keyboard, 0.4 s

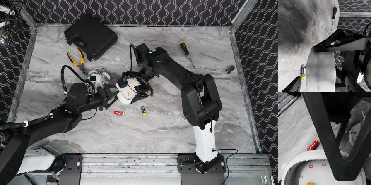R -43 755 293, -62 69 -38, -51 2 86, 92. L -85 736 285, 81 37 46, 31 -93 20, 68. Camera 852, 1 93 37, 100 -1 0

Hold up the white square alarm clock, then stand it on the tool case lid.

R> x41 L> d10 f5 w6
